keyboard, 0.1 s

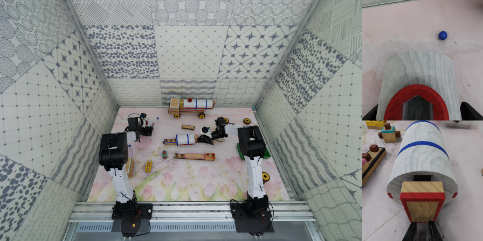R 128 875 533, -90 42 -7, -8 0 100, 13. L -248 860 627, 20 65 73, 97 -1 -25, 86. Camera 894, 0 78 63, 100 0 0

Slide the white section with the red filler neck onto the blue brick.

R> x1
